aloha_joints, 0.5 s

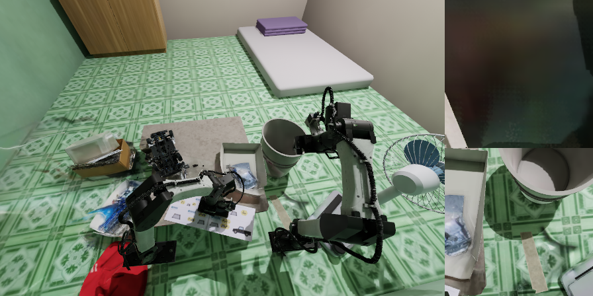R joints -13 77 97 -83 -7 -10, 276 -355 313, 47 2 -88, -2 -100 -3, 94. L joints -59 109 69 -55 -6 49, 180 52 26, 5 13 -99, -95 30 -1, 76. Camera -117 8 849, 62 -4 -79, -8 -100 -1
[-1.023, 1.908, 1.209, -0.954, -0.108, 0.854, 0.81, -0.233, 1.346, 1.698, -1.456, -0.125, -0.182, 1.00]

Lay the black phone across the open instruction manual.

[-1.026, 1.904, 1.202, -0.977, -0.116, 0.847, 0.38, -0.233, 1.346, 1.698, -1.456, -0.125, -0.182, 1.00]
